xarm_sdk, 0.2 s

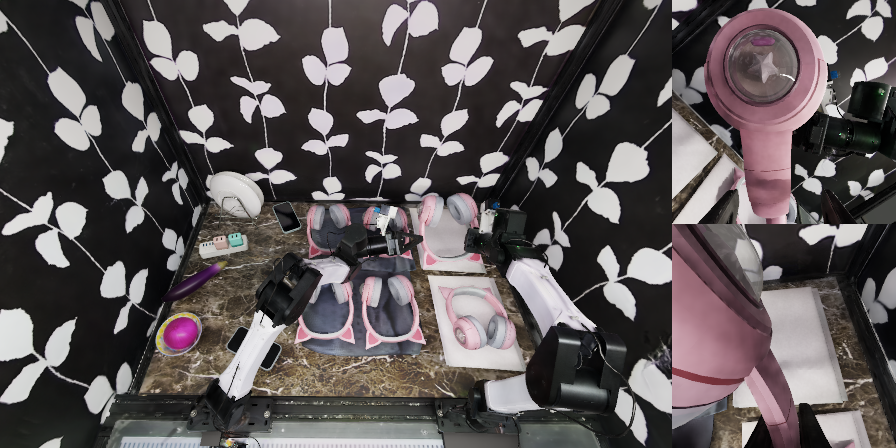R 422 -355 207, 75 -8 -65, -13 -99 -3, 14. L 407 -180 210, 10 -98 15, -62 6 79, 59. Camera -109 58 897, 64 -1 -77, 0 -100 2
right.set_servo_cartesian([422.3, -355.3, 206.9, -177.3, -49.3, -9.5])
right.set_gripper_position(131)
left.set_servo_cartesian([407.0, -179.8, 209.7, 79.0, -36.8, 12.4])
left.set_gripper_position(550)

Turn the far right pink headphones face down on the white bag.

right.set_gripper_position(0)
left.set_servo_cartesian([410.7, -190.6, 201.9, 80.7, -36.7, 12.2])
left.set_gripper_position(562)
